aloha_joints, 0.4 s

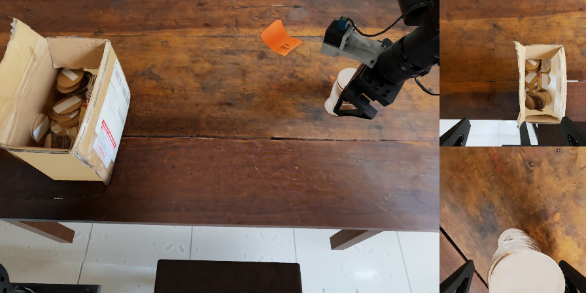R joints 9 105 68 -37 -13 -45, 375 -210 54, 22 27 -94, 82 -57 3, 93. L joints 13 77 97 -83 6 11, 279 357 313, 46 1 -89, 1 -100 -1, 95. Camera 19 18 503, 47 2 -88, 3 -100 -1
[0.228, 1.348, 1.698, -1.447, 0.101, 0.199, 1.00, 0.159, 1.836, 1.188, -0.651, -0.231, -0.790, 0.99]

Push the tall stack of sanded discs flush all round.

[0.228, 1.348, 1.698, -1.447, 0.101, 0.199, 1.00, 0.154, 1.870, 1.211, -0.667, -0.267, -0.812, 1.00]
